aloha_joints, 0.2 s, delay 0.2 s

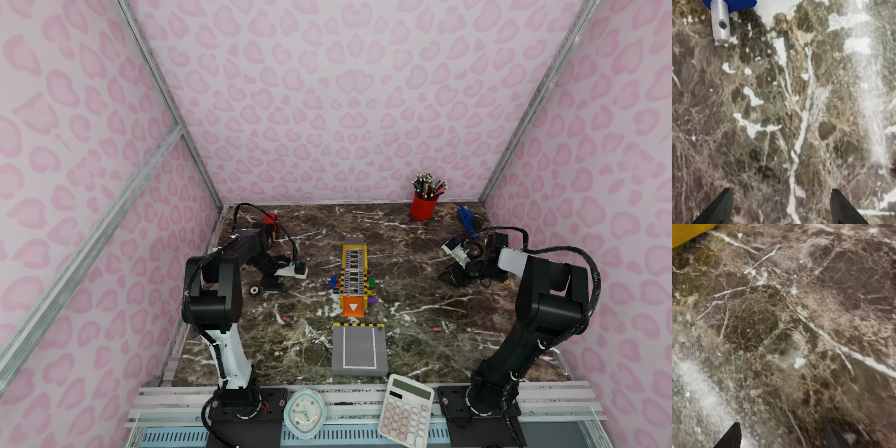R joints -18 106 60 -32 -39 -52, 366 -304 41, 34 56 -75, 67 -71 -22, 55. L joints 0 109 74 -57 25 100, 335 228 52, -4 -43 -90, -99 15 -3, 62. Camera -122 59 876, 65 1 -76, -1 -100 -2
[-0.004, 1.906, 1.295, -0.992, 0.441, 1.739, 0.67, -0.310, 1.848, 1.054, -0.563, -0.687, -0.909, 0.60]

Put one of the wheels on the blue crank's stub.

[-0.009, 1.852, 1.285, -0.997, 0.099, 1.704, 0.68, -0.387, 1.880, 1.213, -0.697, -0.511, -0.801, 0.60]
